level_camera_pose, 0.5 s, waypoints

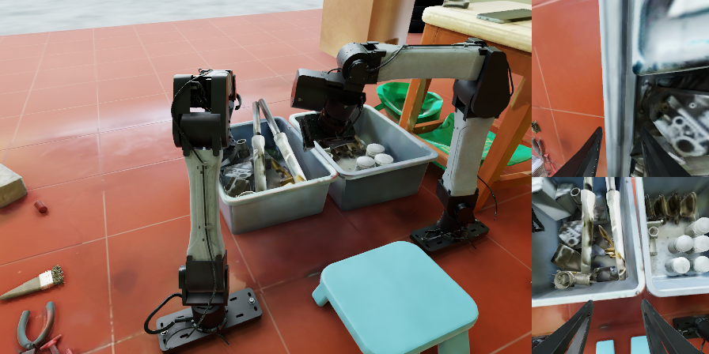R 125 423 719, -14 87 47, 97 3 25, 65. L -160 533 815, -29 96 6, 90 25 35, 50. Camera 647, 0 58 81, 100 0 0
R531606430486587547597503525065 L460633454471596506590525535050

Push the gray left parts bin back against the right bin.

R532606430485587547597503525065 L464621454472596508590524535065
